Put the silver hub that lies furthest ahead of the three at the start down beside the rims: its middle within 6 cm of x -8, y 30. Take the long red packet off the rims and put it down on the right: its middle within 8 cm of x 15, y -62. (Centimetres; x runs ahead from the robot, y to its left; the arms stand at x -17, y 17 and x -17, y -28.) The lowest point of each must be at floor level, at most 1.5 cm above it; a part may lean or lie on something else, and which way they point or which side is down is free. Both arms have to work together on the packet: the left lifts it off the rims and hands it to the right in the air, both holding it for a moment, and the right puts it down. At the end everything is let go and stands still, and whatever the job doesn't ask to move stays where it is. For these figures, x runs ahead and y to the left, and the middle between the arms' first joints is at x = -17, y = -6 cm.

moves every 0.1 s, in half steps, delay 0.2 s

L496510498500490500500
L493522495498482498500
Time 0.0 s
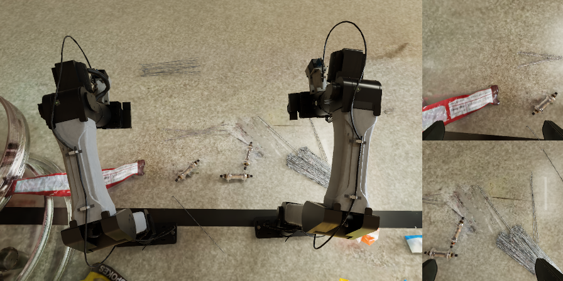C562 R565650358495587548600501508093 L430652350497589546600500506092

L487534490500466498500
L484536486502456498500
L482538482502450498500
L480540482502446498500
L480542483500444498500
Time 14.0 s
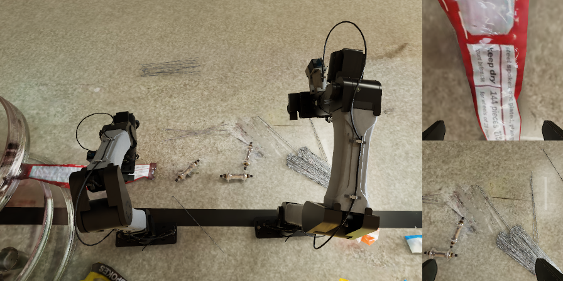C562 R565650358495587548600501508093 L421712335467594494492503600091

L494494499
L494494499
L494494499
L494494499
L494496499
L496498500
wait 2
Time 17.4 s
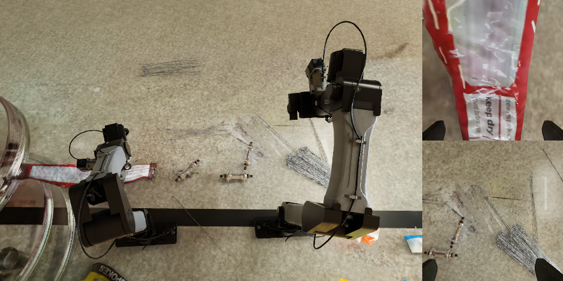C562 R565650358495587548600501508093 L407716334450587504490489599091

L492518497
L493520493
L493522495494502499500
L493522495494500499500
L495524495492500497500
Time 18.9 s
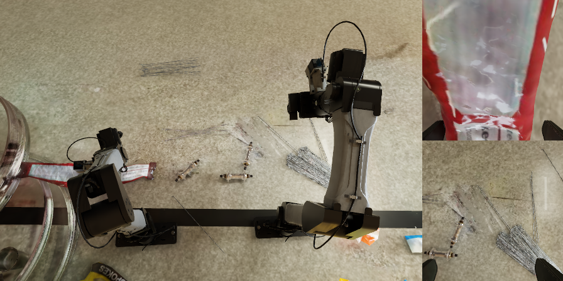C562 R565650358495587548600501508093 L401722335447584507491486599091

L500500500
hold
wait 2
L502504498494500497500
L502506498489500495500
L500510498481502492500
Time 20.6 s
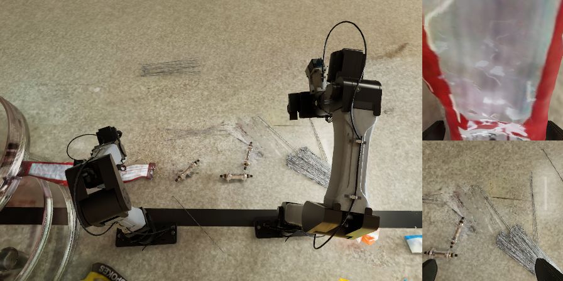C562 R565650358495587548600501508093 L400725334449586500491494599092

L508516501506502497500
L508520501
L510526499501502494500
L500500500500500500500
L500500500500500500500
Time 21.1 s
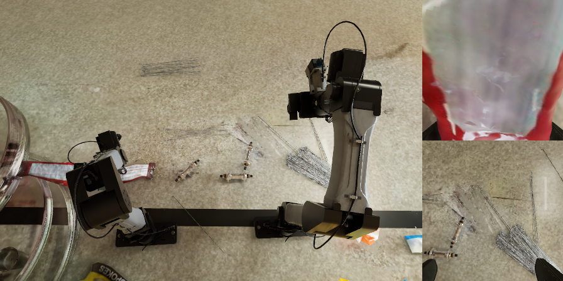C562 R565650358495587548600501508093 L399726334446584505491488599092

hold
hold
L502502500500500500460
L502500500500500500460
L500500502500500500460
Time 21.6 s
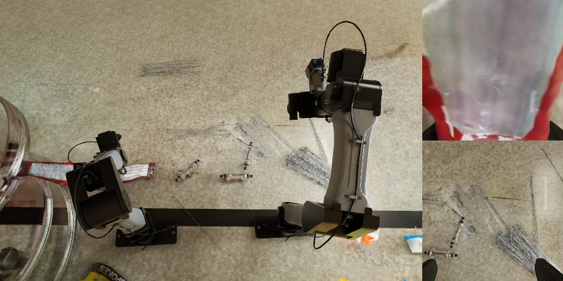C562 R565650358495587548600501508093 L399726334446584505491488599083

L500500502500500500460
L500500502500500500460
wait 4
L508492503
L514486502500500498490
L532472506503500494490
L546458516507498493490
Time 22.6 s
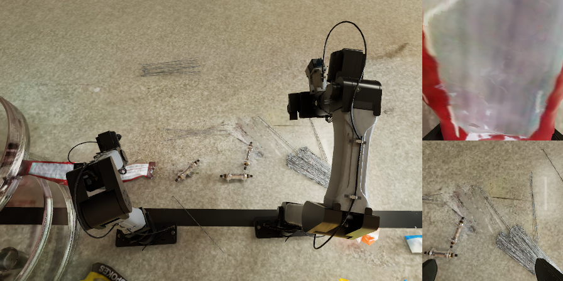C562 R565650358495587548600501508093 L399726333446584504491490599082

L561444531513498490490
L567436546519496490490
L567428550518506488490
L563420548511512489490
L543430543513512493490
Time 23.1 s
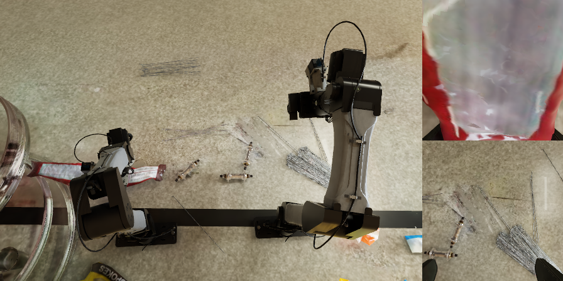C562 R565650358495587548600501508093 L413720331455589499494498600082

L541430547511522495490
L547428542503530494490
L560434551502542496490
L567444562508550497490
L573458561508552499490
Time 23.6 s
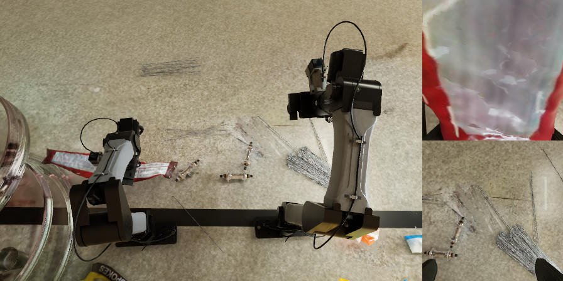C562 R565650358495587548600501508093 L422711333462593500508503600082

L576468557508552501490
L578472560510554501490
L576476557508554501490
L578476560508554501490
L579478560506554501490
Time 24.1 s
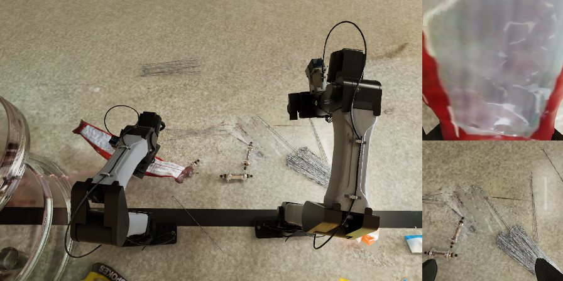C562 R565650358495587548600501508093 L439708341468594514544502590082

L582478558506554499490
L582478554506554499490
L583478548508556499490
L583478544508556499490
L584476538508556499490
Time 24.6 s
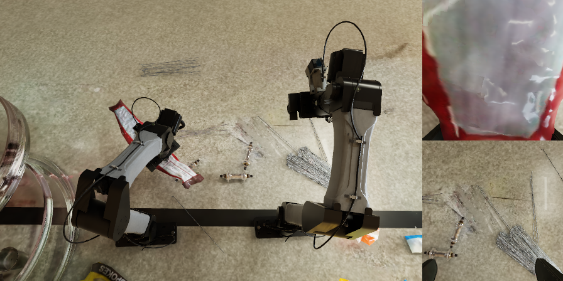C562 R565650358495587548600501508093 L454708348475594523572502569082

L584476536506556499490
L585476530508556497490
L585476528508558497490
R480512514498508500500 L584476520506558497490
R462526528498516500500 L585476516506558497490
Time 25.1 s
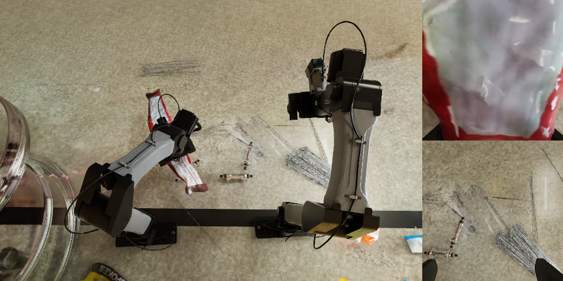C562 R565650358495587548600501508093 L468708350486595529592502540082

R447540540496526500500 L579476513509552495490
R447552542492536499500 L573474511509548495490
R450554544490542499500 L567474510509542495490
R474540529492536499500 L553474512509530495490
R476538531494538497500 L553474512509530495490
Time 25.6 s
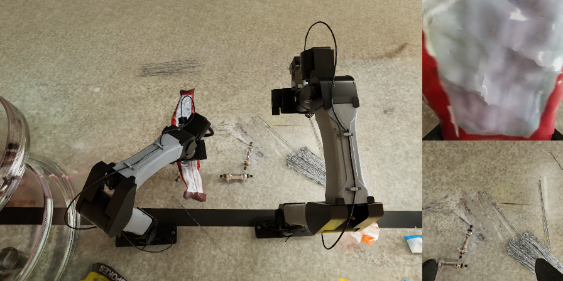C562 R553656366499588548600501500093 L479709348495595531600502510082

R465538536496538498500 L557474511509532493490
R450546546496538498500 L568474508509538493490
R470534535498532498500 L557474511507528493490
R469524537502534496500 L557474509507530493490
R461518544506534497500 L561474511507532493490
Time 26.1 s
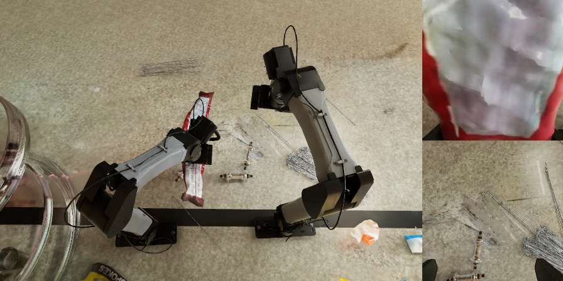C562 R544665372508591541599499483093 L485709346501595530600502491082

R445526554504536497500 L570472506509538491490
R463520542504530498500 L561472511509530491490
R465516540506532499500 L555472511507526491490
R461512542508532499500 L551472512507522491490
R452518545506532497500 L553472510507522491490
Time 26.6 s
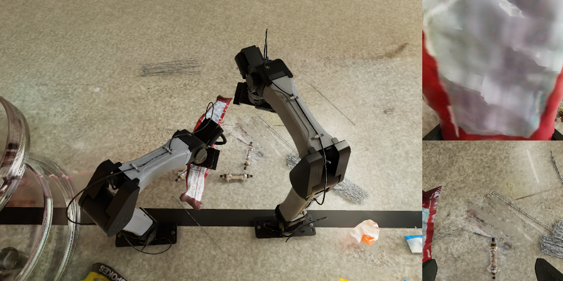C562 R536672379517591537594496467093 L490709344506595529597502475082

R462524536502528496500 L551470512507520491490
R468518532502526496500 L549470514509516489490
R474508529506522499500 L544470515509514489490
R475506527506518499500 L543472513507512489490
R479506522504516497500 L541472513507512491490
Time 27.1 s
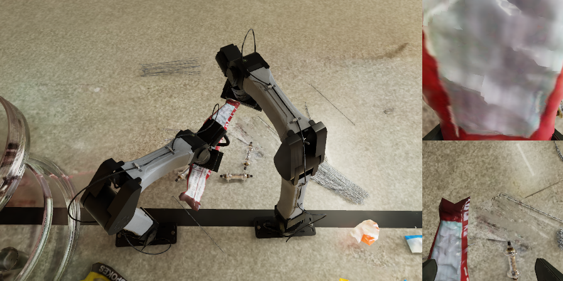C562 R528677385523591534589495454093 L493709344508596528594502467082

R482506518504514497500 L541472513507510491490
R486504516504510497500 L539472515507508491490
R488502515504510497500 L536472516507508489490
R488502515504508497500 L534470516507506489490
R486506514502508496500 L534472516507506489490
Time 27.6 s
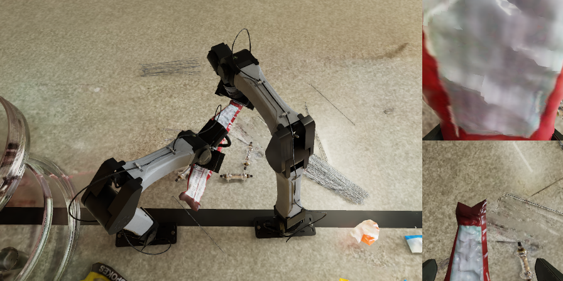C562 R525678388525591532585495448093 L494709343509596528593502464082

R486508514502508496500 L534470516507504489490
R488504513502506496500 L534470516507504489490
R493502509502504496500 L534470516507504489490
R495498507504504497500 L534470516507504489490
R497498506504502497500 L532470516507504489490
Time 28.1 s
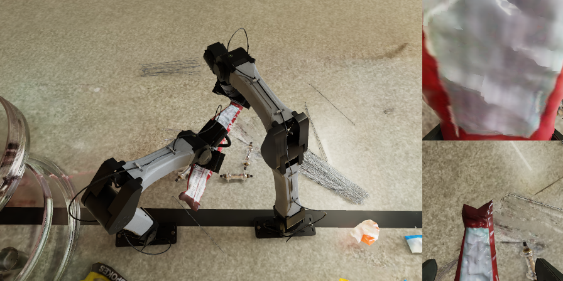C562 R523680389526591532584496445093 L494709343509596528593501463082

R497498506503502494500 L529476513507504491490
R498498504 L517486508505502495490
R497498506 L512492503
R497500506 L510492503
R497500506 L510492503
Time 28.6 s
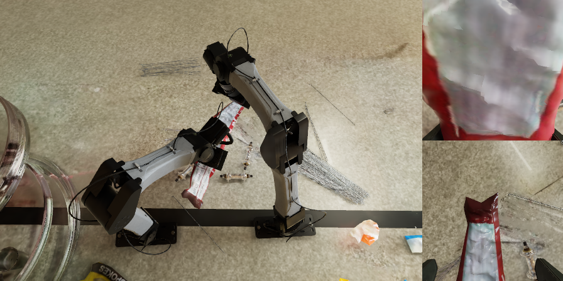C562 R523679389526591532583496445093 L497707345513595530593499462082

R497502506 L510492503
R497502506 L510492503
R497502506 L510492503
R498502504 L507492505
R498502504 L505492505
R498502504 L505494505
R498502504 L504496502
R498502504 L504496502
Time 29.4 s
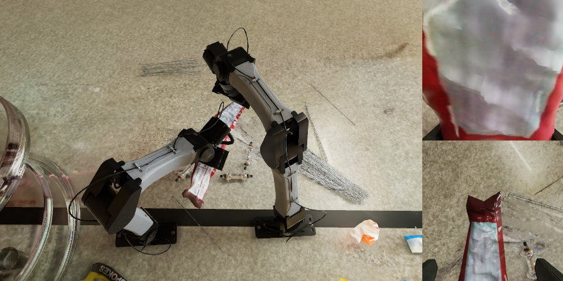C562 R523679389526591532583496445093 L498706345514594530592499462082

R497500506 L504496502
R499498506 L504496502
R499498506 L502496502
R500500504
R500500504
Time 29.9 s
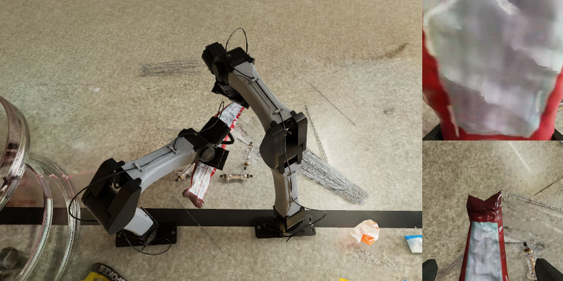C562 R522679390527591532583495445093 L498706345514594531592499462082

R500500504
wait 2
R499530506
R499560510502498496500
R502588504501498494500
R511582495497498492500
R517562494499498494500
R516546498
R519532496
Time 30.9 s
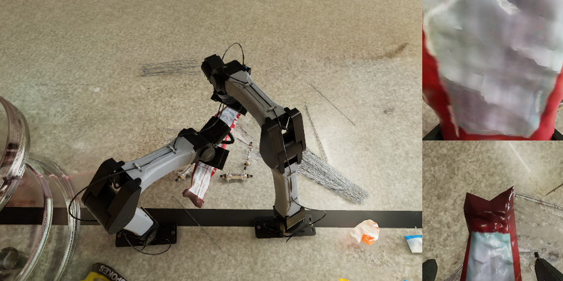C562 R522695392528590533583494444093 L498706345514594531592499462082

R509516489
R502504482
R500498480
R496492481
R492488481506498501500
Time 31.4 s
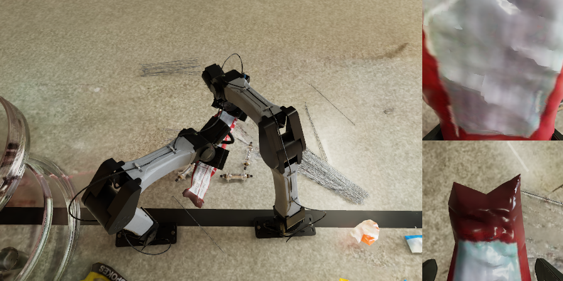C562 R523702390530590531583491445093 L498706345514594531592499462082

R492486483508500503500
R494486483508500503500
R496486483506502501500
R499486488506502501500
R501484492506502501500
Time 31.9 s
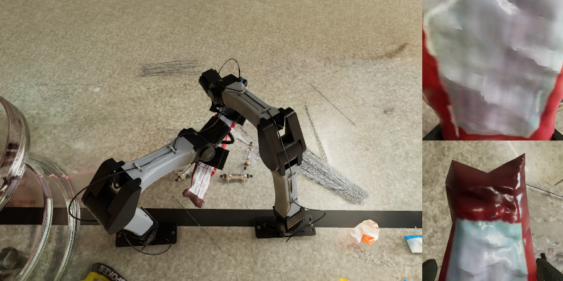C562 R520703387529590531584492446093 L498706345514594531592499462082

R505484493
R505484495
R505484495
R505484495
R505484495
R505484495
R502486496
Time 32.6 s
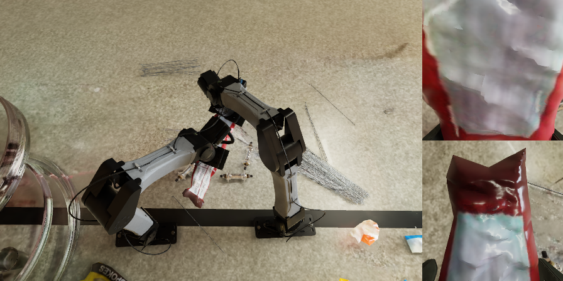C562 R520703387530590532584492446093 L498706345514594531592499462082

R500490498
R500496498
hold
hold
hold
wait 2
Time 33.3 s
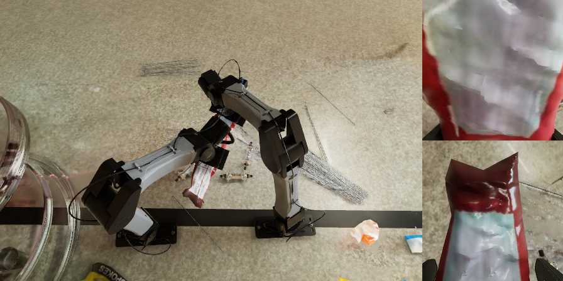C562 R521702386529590533583493445093 L498706345514594531592499462082

hold
hold
hold
R500502500500500500460
R500500500500500500460
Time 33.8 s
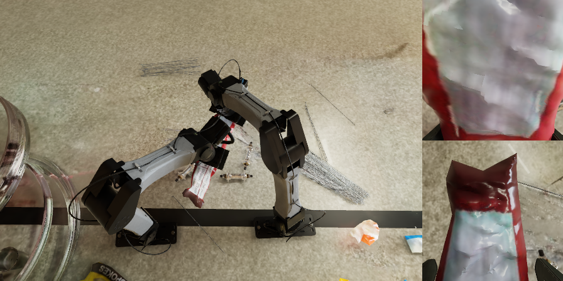C562 R521701386529590533583493445093 L498706345514594531592499462082

R502500498498500500460
R502500498498498500460
R500500498498500500460
R500500498498500500460
hold
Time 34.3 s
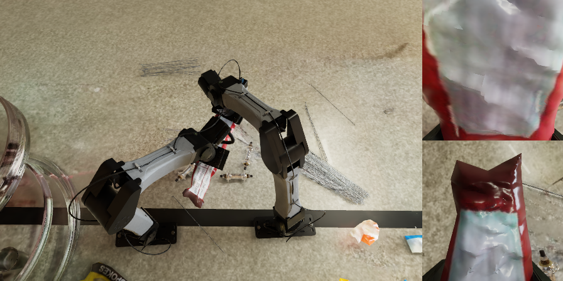C562 R520701387529589534583494445069 L499706345514594531592499461082

hold
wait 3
L500502500500500500514
L500502500500500500511
L500502500500500500510
L495506493
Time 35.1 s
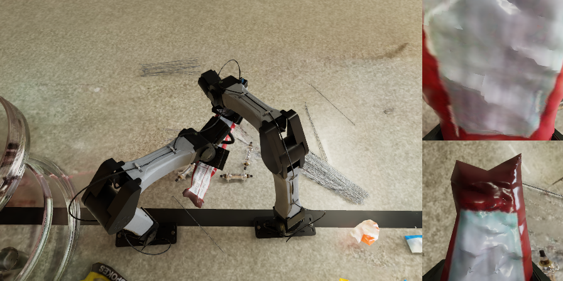C562 R520701387529589534583494445068 L499705346515594532592498462091

L493512491495502505500
L493512491495502505500
L486488478495502505500
L478464465495502505500
L481440457
L491428459
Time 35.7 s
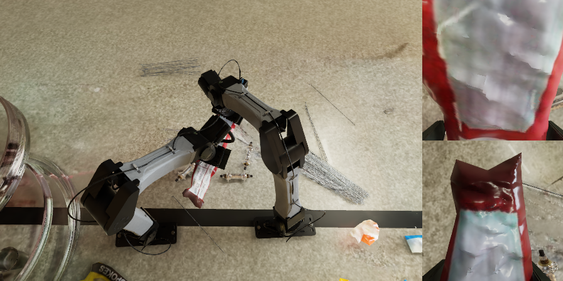C562 R520701386529589534583493445068 L497702344514594530593498462091

L495436459500500502500
R525498509500494502490 L513468479495498505500
R553498514500490502490 L530494500491496507500
R579498515498486500490 L535516508489496509500
R598494510494484499490 L530532506486496512500
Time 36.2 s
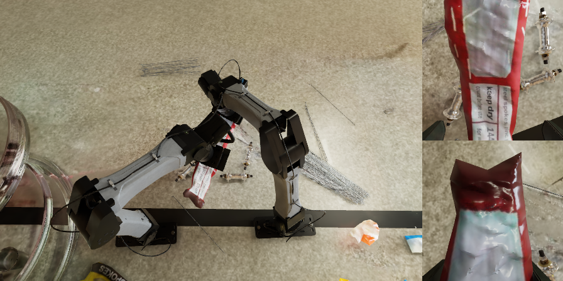C562 R522702388528589535584495446068 L499686339517593533593496462091

R594490509494480499490 L524532503486498512500
R560494501496480502490 L516528500489498511500
R559498499494478501490 L516530500491500511500
R566500500494478501490 L518532498489500511500
R576500503494476501490 L524534503488500513500
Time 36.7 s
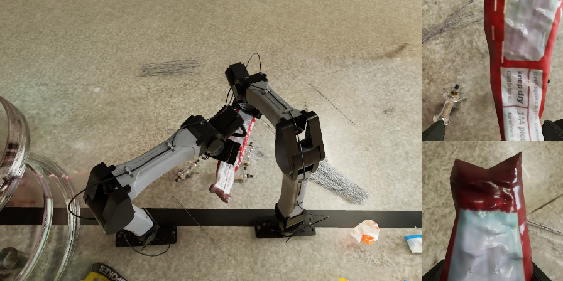C562 R539701392527590535587493451068 L505687342515594530594496465091

R562498501496482502490 L514534498488500513500
R560498501496480502490 L516536498489500511500
R564500502496478502490 L518536498489500511500
R574500503496476503490 L524540501489500511500
R561500499496480502490 L515540496489500511500
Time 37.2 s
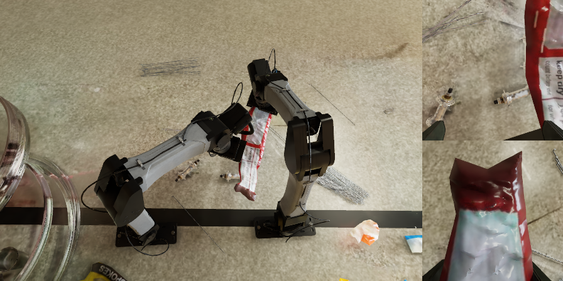C562 R553701395523591535591493459068 L510688344514595528594496467091

R559500499496480502490 L515540494489500511500
R560502501498478502490 L519540496489500511500
R570502506498476504490 L525542497488502513500
R560502503498480502490 L515544494488502513500
R558504503498478502490 L515544494489502511500
